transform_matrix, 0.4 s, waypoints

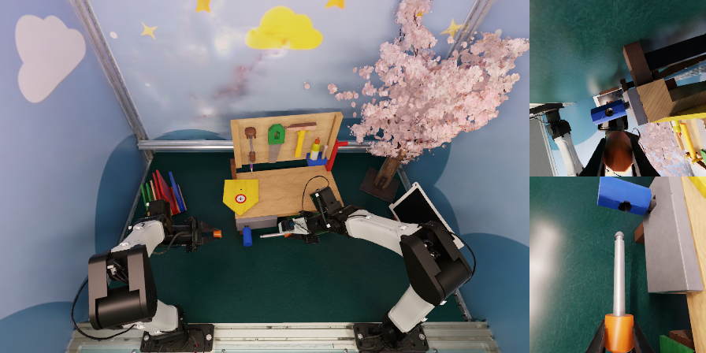R 291 -27 93, 12 69 -71, 96 12 27, 22. L 272 216 121, 27 -84 -48, 94 12 32, 22. Camera -124 68 897, 63 -1 -77, -1 -100 1
right matrix: -0.271 0.956 0.116 0.291 0.712 0.117 0.693 -0.027 0.648 0.270 -0.712 0.093; gripper: 0.022
left matrix: 0.214 0.939 0.268 0.272 0.536 0.117 -0.836 0.216 -0.816 0.323 -0.479 0.121; gripper: 0.022

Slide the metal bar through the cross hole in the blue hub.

right matrix: -0.269 0.958 0.101 0.292 0.685 0.116 0.719 -0.019 0.677 0.263 -0.688 0.106; gripper: 0.000
left matrix: 0.163 0.958 0.237 0.266 0.522 0.120 -0.844 0.201 -0.837 0.261 -0.480 0.096; gripper: 0.000
